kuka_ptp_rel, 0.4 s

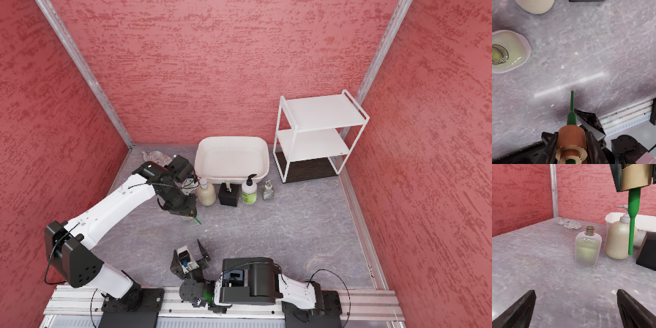R joints 90 128 51 68 64 5, 157 135 84, 90 42 -7, 43 -90 6, 84. L joints -32 91 85 -77 12 -20, 242 116 191, -1 -25 -97, -21 -95 24, 25. Camera -110 -89 898, 64 1 -77, 1 -100 0

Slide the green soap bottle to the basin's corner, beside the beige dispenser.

R: PTP_REL {A1 -4.60, A2 9.16, A3 13.01, A4 -1.05, A5 3.94, A6 -0.60}
R: GRIP(84.2)
L: PTP_REL {A1 5.37, A2 5.26, A3 11.59, A4 -5.05, A5 -4.96, A6 -1.59}
L: GRIP(14.6)
